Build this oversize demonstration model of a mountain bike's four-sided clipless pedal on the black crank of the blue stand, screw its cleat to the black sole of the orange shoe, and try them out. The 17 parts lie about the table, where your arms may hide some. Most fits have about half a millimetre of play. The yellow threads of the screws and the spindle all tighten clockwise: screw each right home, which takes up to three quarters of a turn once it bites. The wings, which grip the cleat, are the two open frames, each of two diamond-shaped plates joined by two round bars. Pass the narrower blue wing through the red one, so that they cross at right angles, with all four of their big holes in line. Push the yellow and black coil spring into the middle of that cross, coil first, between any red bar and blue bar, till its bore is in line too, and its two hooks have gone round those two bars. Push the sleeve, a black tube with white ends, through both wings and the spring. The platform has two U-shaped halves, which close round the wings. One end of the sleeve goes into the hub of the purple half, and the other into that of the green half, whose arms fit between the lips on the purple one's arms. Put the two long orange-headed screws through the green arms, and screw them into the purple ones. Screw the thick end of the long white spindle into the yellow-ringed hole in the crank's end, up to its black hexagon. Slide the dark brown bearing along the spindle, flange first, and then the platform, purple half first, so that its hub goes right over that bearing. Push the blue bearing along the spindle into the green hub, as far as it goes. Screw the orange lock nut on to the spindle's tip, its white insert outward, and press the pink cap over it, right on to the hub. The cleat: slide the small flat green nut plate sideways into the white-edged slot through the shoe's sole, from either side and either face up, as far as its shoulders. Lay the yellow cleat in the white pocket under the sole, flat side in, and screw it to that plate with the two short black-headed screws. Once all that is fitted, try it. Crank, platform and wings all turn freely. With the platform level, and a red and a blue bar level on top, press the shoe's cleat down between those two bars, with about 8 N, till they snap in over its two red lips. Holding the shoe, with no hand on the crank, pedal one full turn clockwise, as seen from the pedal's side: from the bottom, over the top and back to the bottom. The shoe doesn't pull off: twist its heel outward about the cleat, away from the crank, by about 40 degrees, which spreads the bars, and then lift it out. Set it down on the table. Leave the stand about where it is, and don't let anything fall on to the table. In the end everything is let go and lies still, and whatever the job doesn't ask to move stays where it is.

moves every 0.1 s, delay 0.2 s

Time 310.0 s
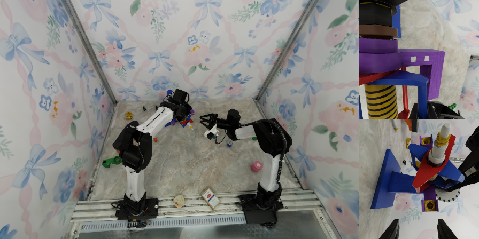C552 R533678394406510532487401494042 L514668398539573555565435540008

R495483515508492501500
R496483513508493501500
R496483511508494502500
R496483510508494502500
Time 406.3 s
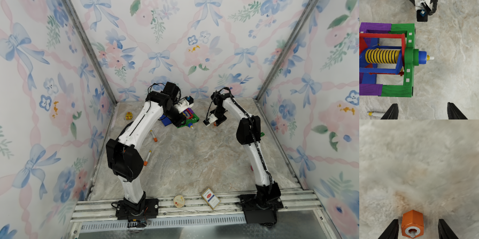C552 R566710409498600504448496585044 L503654370541587527555500417054

R500504494497499499500
R500504494
R500504495
R500503498
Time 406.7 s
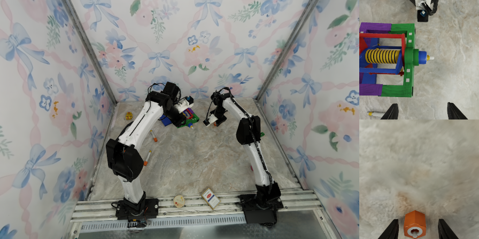C552 R566710408499600503448497585044 L503654370541587527555500417054

R500503499
R501502500
hold
R500498501
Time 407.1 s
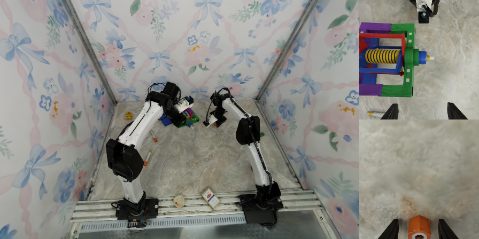C552 R566711407499600500448499585044 L503654370541587527555500417054

R500497502
R500497502
R500497502
R500497502
R500498502
R500498501
hold
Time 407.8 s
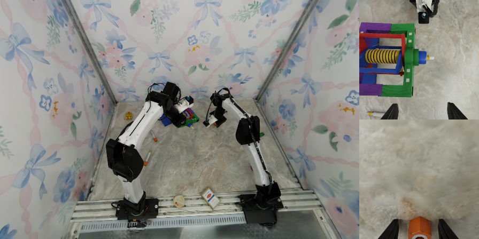C552 R565711407499600500448499585044 L503654370541587527555500417054

hold
R500499500500500500460
R500499500500500500460
R500499500500500500477
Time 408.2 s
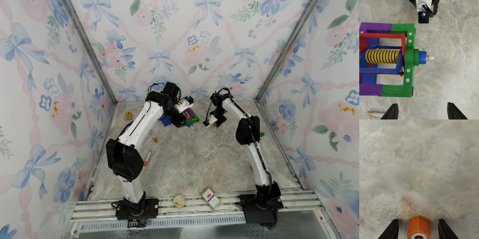C552 R565711407499600501448499585034 L503654370541587527555500417054

R500500500500500500479
R500500500500500500479
R500500500500500500479
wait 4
R500492501506500501490 L498499514501501496470
R500483502511500503490 L496497529503501491470
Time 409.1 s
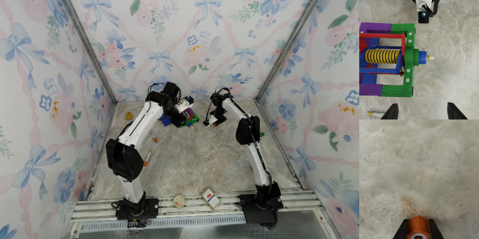C552 R565711407499600501448499585021 L503654370541587527555500417054

R499476503515500504490 L496496540504501488484
R495470510520499504490 L493494546505502486500
R491464517525499505490 L493491546507503485500
R489464517525498504490 L494489542508505484500
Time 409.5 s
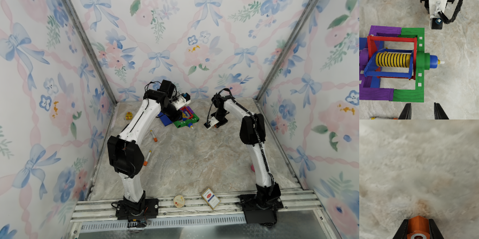C552 R567710403499600503448497585021 L500654378546584528557497418025

R484465515525496504490 L491488541509505484500
R480467512525495503490 L489488541510505484500
R479470508524495502490 L488488540510505485500
R477469505524494502490 L484488538511506486500
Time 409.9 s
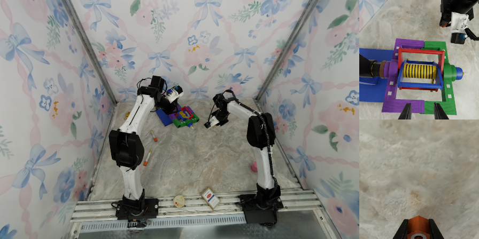C552 R564704403495598519445481582021 L495654391556576533556494418025

R477467505525494503490 L481487537512506486500
R478466504525495503490 L480487534512506487500
R479466502525495503490 L477488532513505487500
R479466500526495504490 L475488531513506488500
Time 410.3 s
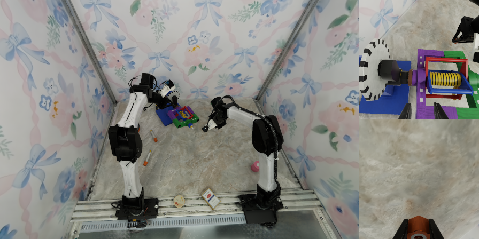C552 R558700399492594533440469573021 L487653403565566538555494417025

R481467498525495504490 L475489529513506488500
R480464492527495505490 L484490521511505491500
R479461487530495506490 L495492509507505494500
R484464493525497506490 L503492502505505497500
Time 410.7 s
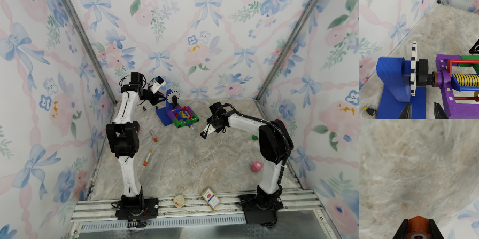C552 R552696393487588546435457563021 L477651412571555544554497416025

R484463493527496508490 L505494501504504498500
R484462491529497510490 L504496501503503498500
R483468485531496510490 L503498501502503498500
R475466487532495512490 L503499501502502498500
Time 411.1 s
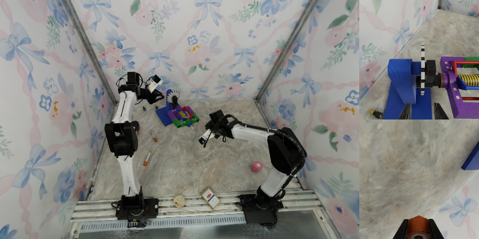C552 R547692384480578560433445549021 L476650414573551545553499415025

R469465500534495515490 L502500501
R467464506534496516490
R467462506535497518490
R467462503534498519490 L500503499
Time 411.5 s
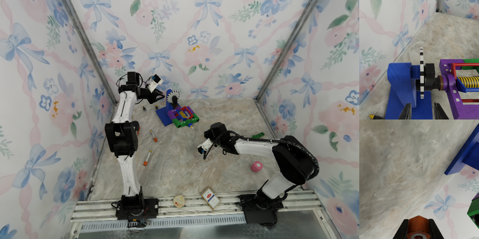C552 R541692375470563571433433531021 L476649414575549545551500414025

R473463495533498520490 L500503499
R477459490532498521490 L500503499
R484453488531499523490
R489450488528500523490
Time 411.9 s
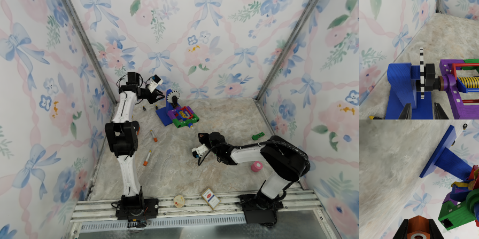C552 R532690372458542581439421510021 L477649414575549544551500414025

R494451489525501522490
R499456493520502518490
R499459496518502517490
R500463498516502516490
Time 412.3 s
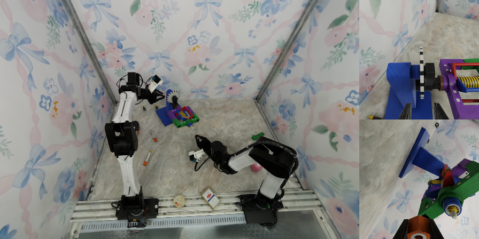C552 R527686367451521584450414492021 L477650414575549544551499414025

R500468498514501515490
R501472501511501512490
R501473504509501511490
R501475506508501509490
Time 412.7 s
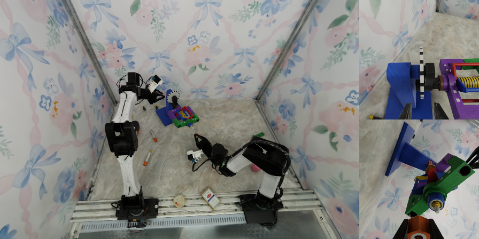C552 R525682366449509586457411484021 L477650414575549544551499414025

R500477508507501509490
R500478507507501508490
R501478505506501508490
R503479504506501508490
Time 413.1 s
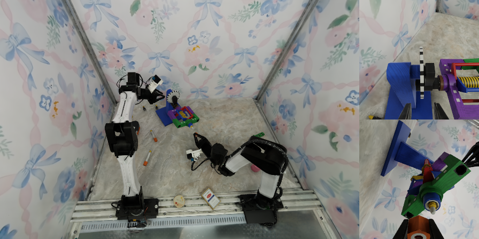C552 R524681367449507586459411483021 L477650414575549544551499414025

R504479503506501508490
R504480503506501508490
R504480503506501508490
R503481502505501507490
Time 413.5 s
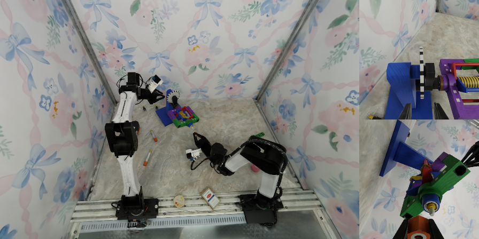C552 R523680368449506586459411482021 L477650414575549544551499414025

R502485501504501506490
R501488500503500505490
R501491500502500504490
R500495500
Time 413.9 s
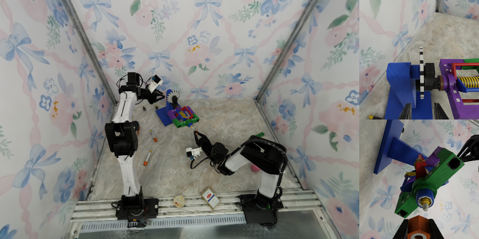C552 R524677368450501586463410480021 L477650414575549544551499414025

hold
hold
hold
hold
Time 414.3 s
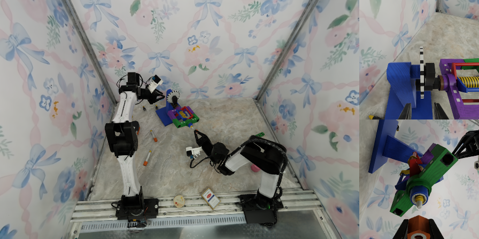C552 R524675369450499586465409478022 L477650414575549544551499414025

L505502501
L510506504500501501500
L514508506
L514508509
L512510511
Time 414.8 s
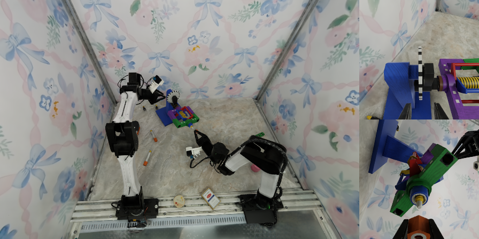C552 R524675369450499586465409478022 L478651414575550543551499414025

L509513513
L506514513
L506515512
L506515511
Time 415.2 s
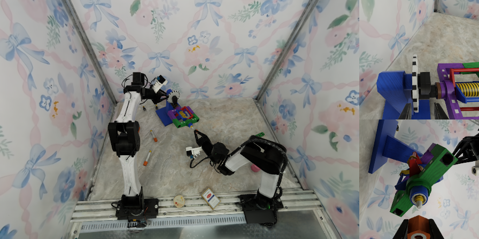C552 R524675369450499586466409478022 L483651415575549543550500413025

L505513510
L505514510
L505515510
L504515509
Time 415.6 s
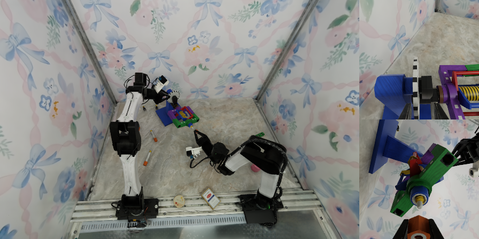C552 R524675369450499586465409479022 L484652416575549544550501413025

L503514508
L502512507
L500511507
L500512507
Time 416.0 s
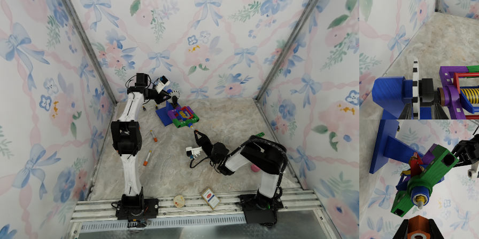C552 R524676369450499586465409479022 L486653417575549544550501413025

L500511506
L500505504
L500498502
L500494501
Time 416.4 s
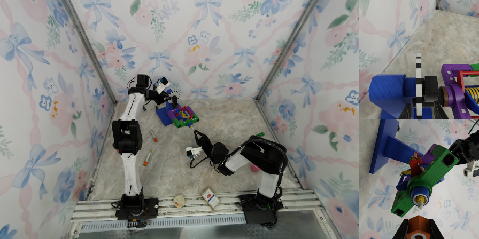C552 R524676369450499586465409479022 L486657419575550543550499414025

L500494500
L500495500
L500496500
L500496499
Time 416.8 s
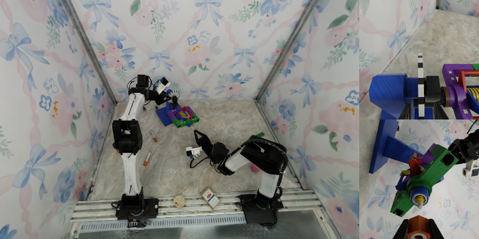C552 R524675369450499586465409479022 L486657419575550543550499414025

L500497499
L500498499
L500498499
L500498499
L500498499500500499495
L500498499500500499495
L500498499500500499490
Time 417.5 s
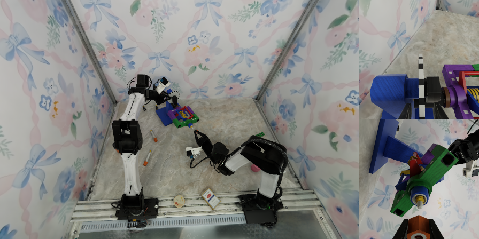C552 R524675369450499586465409479022 L486657419575550543550500414024

L500498499499500500490
L500499499499500500492
L500499498499500500494
L500499498499500500495
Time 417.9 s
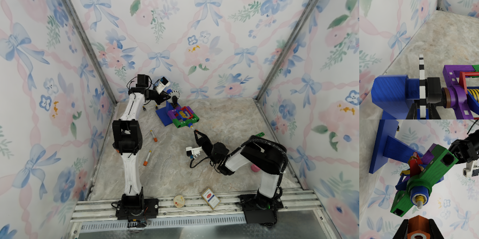C552 R524675369450499586465409479022 L486656419575550544551500414011

L500500499499500500495
L500500499499500500495
hold
L500499499499500500505
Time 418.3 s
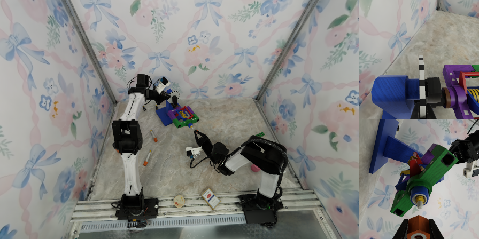C552 R524675369450499586465409479022 L486656419575550544550500414005

hold
hold
hold
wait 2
R498500502
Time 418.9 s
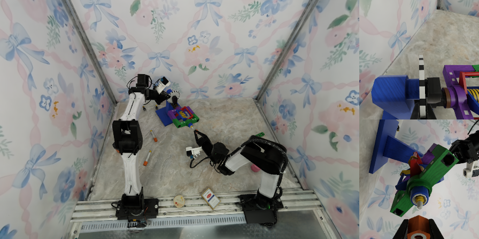C552 R524675369450499586465409479022 L486656419574550544551500414005

R496500504
R496501504
R495504504
R495508504
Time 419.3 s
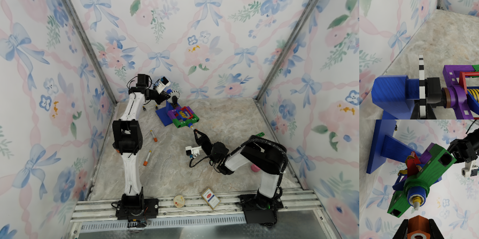C552 R523674369450497586466408478022 L486656419574551544551500414005

R495510504
R497512503498500497490
R499515501498500497490
R499516501497500496490
